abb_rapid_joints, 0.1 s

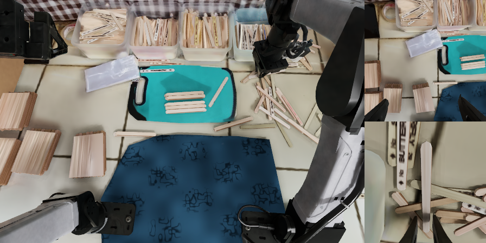R joints 3 131 103 -62 2 77, 441 -210 23, 1 -2 -100, -96 -28 0, 18. L joints 12 77 94 -82 6 11, 276 271 299, 45 0 -89, -1 -100 0, 92. Camera 53 2 555, 36 4 -93, 6 -100 -2
T_ROB_R: MoveAbsJ [3.2,131.3,103.1,-61.8,1.7,77.0], vmax, fine, tool0;
T_ROB_R: g_MoveTo 18.3;
T_ROB_L: MoveAbsJ [11.6,76.5,93.9,-81.8,5.8,11.2], vmax, fine, tool0;
T_ROB_L: g_MoveTo 91.8;

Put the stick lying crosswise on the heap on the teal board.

T_ROB_R: MoveAbsJ [3.1,132.2,102.5,-61.4,1.2,76.9], vmax, fine, tool0;
T_ROB_R: g_MoveTo 18.7;
